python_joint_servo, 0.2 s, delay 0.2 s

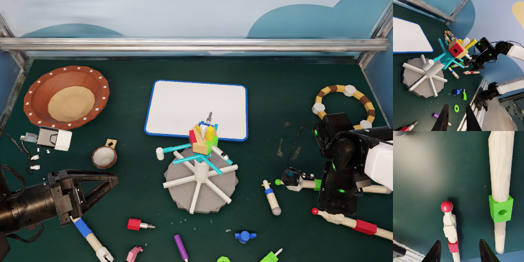R joints 8 84 53 -62 12 -62, 226 -311 66, -3 -22 -98, 94 -35 5, 43. L joints -2 38 31 -19 58 -24, 206 157 234, 45 -86 -24, -52 -47 71, 23. Camera 4 10 703, 54 -1 -84, -1 -100 1
right.servo_j([0.138, 1.473, 0.926, -1.074, 0.212, -1.075])
right.gripper.move(0.043)
left.servo_j([-0.034, 0.669, 0.537, -0.329, 1.013, -0.421])
left.gripper.move(0.023)

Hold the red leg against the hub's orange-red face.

right.servo_j([0.132, 1.458, 0.911, -1.139, 0.217, -1.094])
right.gripper.move(0.044)
